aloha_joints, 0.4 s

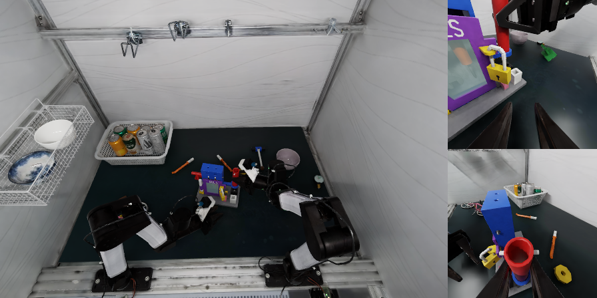R joints 9 86 33 30 -51 -18, 336 -114 145, 44 86 -26, 89 -46 -1, 26. L joints -57 107 22 68 1 -5, 223 -36 58, 51 -81 -30, -83 -56 10, 33. Camera -138 -58 879, 65 -1 -76, -2 -100 -1
[-0.996, 1.861, 0.380, 1.183, 0.023, -0.087, 0.38, 0.162, 1.510, 0.579, 0.525, -0.883, -0.311, 0.29]

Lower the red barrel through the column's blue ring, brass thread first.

[-0.996, 1.861, 0.380, 1.183, 0.023, -0.087, 0.37, 0.169, 1.538, 0.566, 0.547, -0.882, -0.320, 0.00]
